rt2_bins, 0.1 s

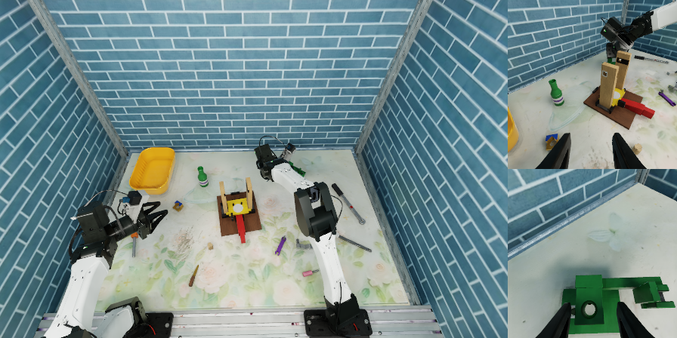R 570 -201 82, 61 -51 -61, -64 -77 0, 45. L 287 242 226, 68 -69 -27, -71 -70 1, 40. Camera -126 -45 914, 64 -1 -77, -2 -100 0

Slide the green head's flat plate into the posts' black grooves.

0 128 128 127 128 128 128 128 128 128 128 128 129 128 141
